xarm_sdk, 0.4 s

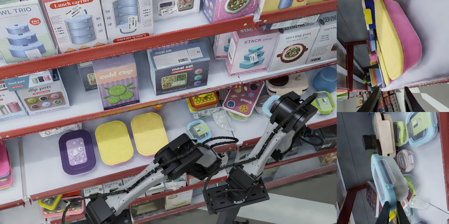R 257 -490 183, 82 -31 -49, -46 17 -87, 12. L 272 -55 72, 73 58 -35, -31 -18 -93, 35. Camera -423 113 1562, 50 -13 -85, -25 -97 0
right.set_servo_cartesian([257.1, -490.0, 182.8, -119.3, -0.1, -110.6])
right.set_gripper_position(112)
left.set_servo_cartesian([272.0, -54.6, 71.6, -110.7, 2.6, -52.5])
left.set_gripper_position(320)

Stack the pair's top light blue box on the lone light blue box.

right.set_servo_cartesian([257.0, -426.2, 180.4, -119.1, 1.2, -95.3])
right.set_gripper_position(0)
left.set_servo_cartesian([265.9, -13.1, 112.4, -117.6, -0.3, -51.1])
left.set_gripper_position(326)
